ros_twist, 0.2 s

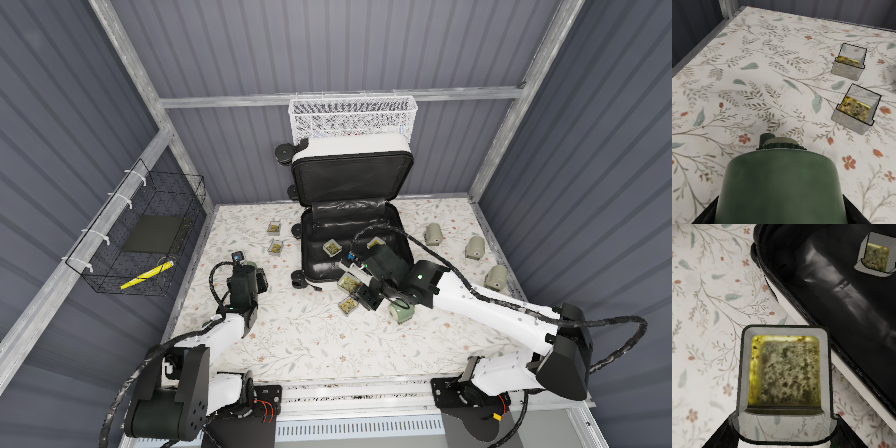R 229 -16 178, 37 45 -81, 79 -61 2, 54. L 340 328 93, 83 25 -50, 30 -95 2, 63. Camera -124 49 873, 65 -1 -76, -4 -100 -2

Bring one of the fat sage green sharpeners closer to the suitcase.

right_twist: {linear: {x: -0.078, y: 0.077, z: -0.099}, angular: {x: 0.01, y: 0.00, z: 0.22}}
right_gripper: {position: 0.043}
left_twist: {linear: {x: -0.082, y: -0.036, z: -0.010}, angular: {x: -0.01, y: -0.01, z: 0.08}}
left_gripper: {position: 0.052}
